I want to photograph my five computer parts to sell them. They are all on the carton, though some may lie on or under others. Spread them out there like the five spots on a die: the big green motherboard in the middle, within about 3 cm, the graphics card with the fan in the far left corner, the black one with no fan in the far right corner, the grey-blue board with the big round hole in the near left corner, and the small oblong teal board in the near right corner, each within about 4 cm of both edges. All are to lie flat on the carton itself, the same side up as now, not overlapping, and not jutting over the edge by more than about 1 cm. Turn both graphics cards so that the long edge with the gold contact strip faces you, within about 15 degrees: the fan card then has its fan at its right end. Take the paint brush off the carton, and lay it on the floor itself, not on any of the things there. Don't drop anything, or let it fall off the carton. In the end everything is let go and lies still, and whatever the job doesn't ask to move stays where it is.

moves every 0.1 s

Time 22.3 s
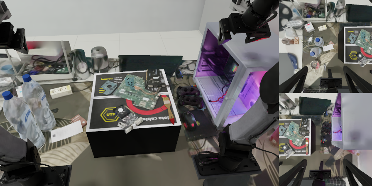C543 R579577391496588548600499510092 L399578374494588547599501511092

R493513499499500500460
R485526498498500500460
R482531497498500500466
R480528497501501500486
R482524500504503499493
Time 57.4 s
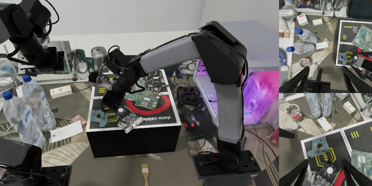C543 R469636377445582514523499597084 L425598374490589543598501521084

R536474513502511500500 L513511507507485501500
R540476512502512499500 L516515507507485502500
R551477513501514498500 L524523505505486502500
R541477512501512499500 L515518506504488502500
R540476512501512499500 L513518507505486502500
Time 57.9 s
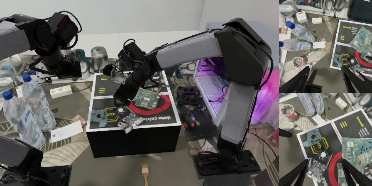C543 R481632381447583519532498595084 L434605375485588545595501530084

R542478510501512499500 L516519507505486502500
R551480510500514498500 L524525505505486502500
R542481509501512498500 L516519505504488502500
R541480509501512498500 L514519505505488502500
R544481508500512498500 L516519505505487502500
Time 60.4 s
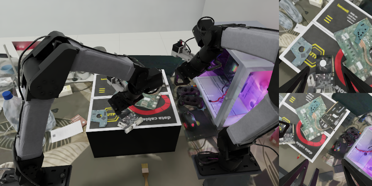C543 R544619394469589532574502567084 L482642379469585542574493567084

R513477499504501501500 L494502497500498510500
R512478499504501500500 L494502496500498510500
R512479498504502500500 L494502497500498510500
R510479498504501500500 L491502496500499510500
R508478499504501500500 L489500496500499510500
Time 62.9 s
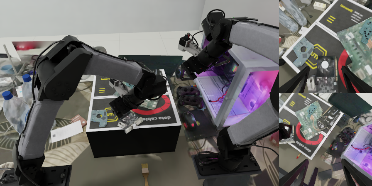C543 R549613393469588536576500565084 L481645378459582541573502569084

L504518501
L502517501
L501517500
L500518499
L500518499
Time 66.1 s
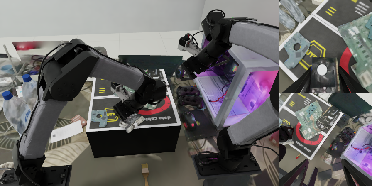C543 R549613394469588536576500565084 L483651378461583540573501569062

L497471502
L497474502
L498474502
L498474503
L498477503
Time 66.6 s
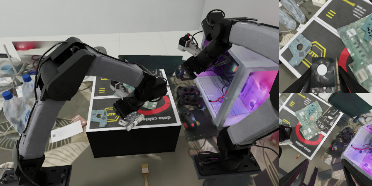C543 R549613394469588536576500565084 L483647378462583540573500569062

L497484503
L496493502
L496500502
L498501502
L499502502
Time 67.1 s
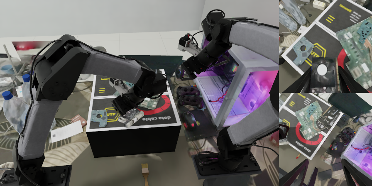C543 R549613394469588536576500565084 L482643378462583541573500569062

L500502502
L500503501
L500503501
L500503501
L501503501
L501503500
L501503500
L499503507500508500490
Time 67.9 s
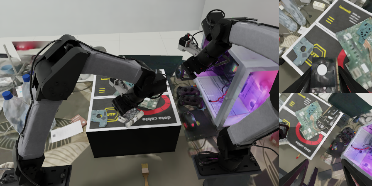C543 R549613394469588536576500565084 L482643379461582542573500568062

L497503514500516500490
L495503519500523500490
L494498523501527498490
L499492528503529495490
L504490529503531494490
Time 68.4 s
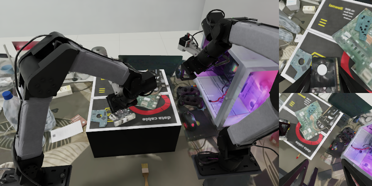C543 R549613394469588536576500565084 L477645383470582548588506547062

L508492529503531494490
L510495528502532494490
L510496527502533494490
L511494527502533493490
L513491528503534492490
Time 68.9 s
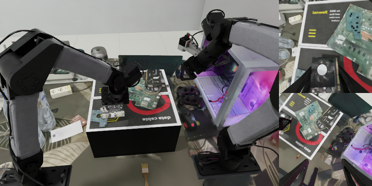C543 R549613394469588536576500565084 L472647392485584552599509514062

L515489528503534491490
L515489528504535490490
L515488527504535490490
L515487527505535490490
L517485527505536490490
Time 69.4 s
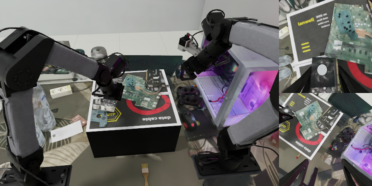C543 R549613394469588536576500565084 L469648400504587549598507480062

L518485527506536489490
L518485527506537489490
L519484529506537489490
L521484532507537489490
L521487532506537489490
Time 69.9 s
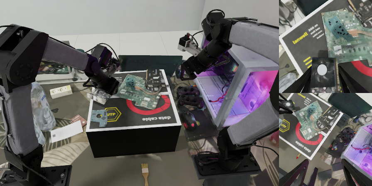C543 R549613394469588536576500565084 L467646409523587543585504447062

L518492527505537490490
L515494522503537491490
L514494520502537492490
L514494519502537492490
L513494518502537491490
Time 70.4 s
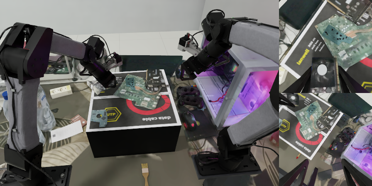C543 R549613394469588536576500565084 L466646420538587532560503420062

L511496514501536491490
L510497512500536491490
L510498509499533491490
L510498506499531491490
L510499502498527491490
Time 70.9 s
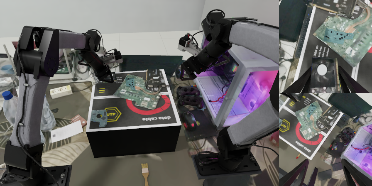C543 R549613394469588536576500565084 L465646430546587517529503404062

L510499500497524490490
L510500499497521490490
L509501498497519490490
L509502497497516490490
L509502497496514490490
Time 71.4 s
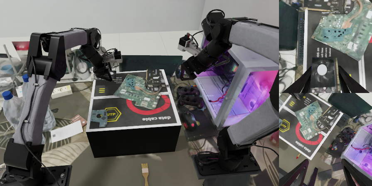C543 R549613394469588536576500565084 L465646433549587506508503400062

L508505499496510490490
L508507501496507490490
L507509501496504490490
L508507500497503489490
L509507499497502489490
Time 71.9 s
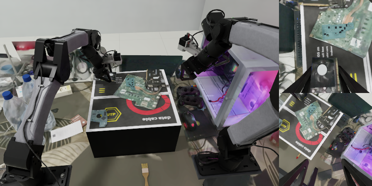C543 R549613394469588536576500565084 L464649435548588502503501400062

L511506499498502489490
L511508499498502489490
L512511500498502489490
L512511500498502489490
L511510500498501489490
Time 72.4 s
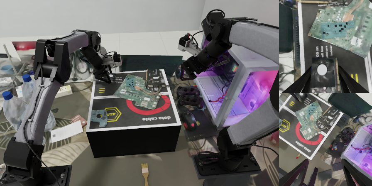C543 R549613394469588536576500565084 L464651434548588501502500400062

L512506501499501489490
L512504501499501489490
L512504501499501489490
L512504501499501489490
L511504501499501490490
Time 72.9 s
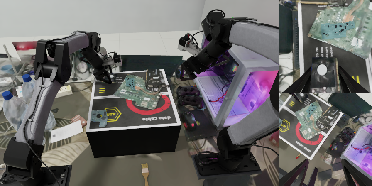C543 R549613394469588536576500565084 L465652434551586501502500400062

L509503500499501491490
L507501499499501493490
L506500498499501496490
L505500498
L503500498
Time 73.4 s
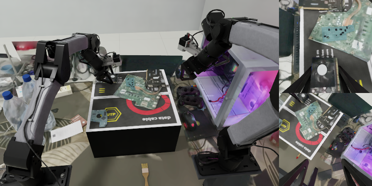C543 R549613394469588536576500565084 L466653435556583500502499400062

L502500498
hold
hold
hold
R488505506499503500486 L499495500501500500525
R475510513498507499486 L499490501502500500525
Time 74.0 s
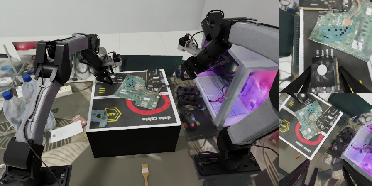C543 R548614394470589535576500565075 L466653435557582500501499400077

R471512517498509499491 L500488501502500500517
R468511522500512499500 L500477504505500499500
R469505528502515500500 L500467505507500499500
R468502531504516500500 L501460507509500499500
R466502532504517500500 L501447507511500499500
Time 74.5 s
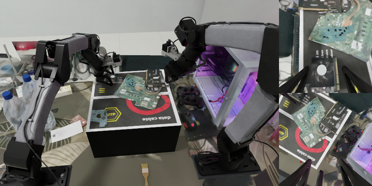C543 R534622399475592531581502558070 L466652435557582500501500400086

R466503532504517500500 L501436509514500498500
R467504531503517501500 L501431509515500498500
R466505530503517501500 L498442503512498499500
R466505530502517500500 L495457498508496500500
R466505528502516500500 L493469495505495500500
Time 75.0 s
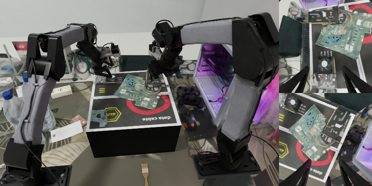C543 R520628408482593533589501546070 L466639434558581507502507400086

R466507528502516500500 L491473495505493501500
R467509526502517500500 L489472495506491501500
R468510524501516500500 L487468496506490501500
R468512523500516499500 L482463496508487502500
R469514521500516499500 L477463494508484503500
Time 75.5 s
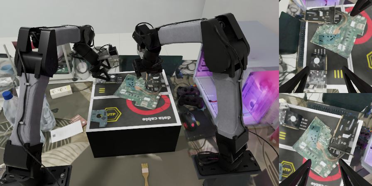C543 R505634418486593535595502532070 L464638427558581508509503400086

R472516519499515498500 L474466491506483504500
R476518514498514497500 L471465490506480504500
R478519512497514497500 L468466487506478504500
R482517510497513496500 L468468485505478505500
R486516507497511496500 L467467486505477505500
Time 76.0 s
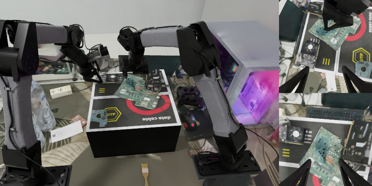C543 R492640425489593535598504520070 L455632415553584516528501404086

R489515505498509496500 L466467486505476505500
R492514503498507496500 L467471484504477504500
R496510501499506496500 L466472482504477504500
R500506499499504496500 L465472481504476505500
R503503497499503496500 L467474482503477505500
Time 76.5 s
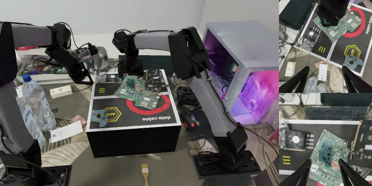C543 R489644427491594534599504515070 L445626404545586525549499413086

R503502498499503496500 L466473481503477505500
R503502498500503496500 L464474478502476504500
R503503498500503496500 L465478476501477504500
R503504497499502496500 L464478473500476504500
R502503498 L466480471498477504500
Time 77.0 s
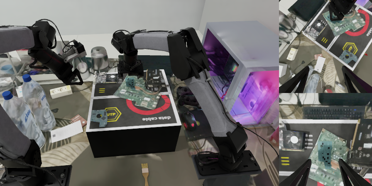C543 R489644427495594534599501513070 L435620395537586534568500427086

R502501499 L467483470497478504500
L474486478498483504500
L477489480498485503500
L479491481498486503500
L479491481499487504500
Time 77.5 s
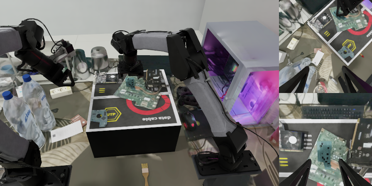C543 R489645427496594534599500512070 L428617388532588536579497438086

L481489483500488504500
L483489486500489504500
L483491487500490504500
L484492487500490504500
L484492487500490504500
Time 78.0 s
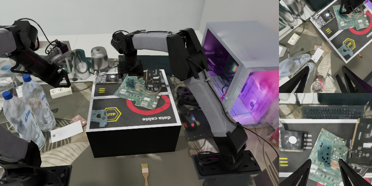C543 R489645427496594534599500512070 L425616384529588537583496444086

L484491488500491504500
L486491490501492504500
L488492492501493504500
L490493493501494504500
L490493494502494504500
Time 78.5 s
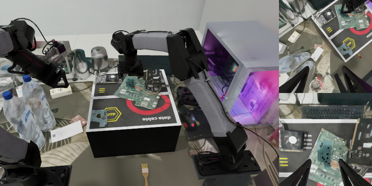C543 R489645427496594534599500512070 L424615383529588537585495447086

L490493495502495504500
L490493495502495505500
L491494497502496504500
L494497498501497503500
L497500499
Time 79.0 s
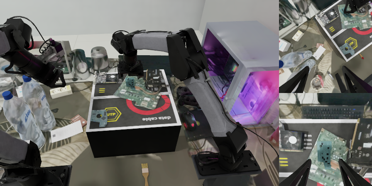C543 R489645427496594534599500512070 L422613382524589540587499450086

hold
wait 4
R499506500
R499511500
R500515499
R499518499
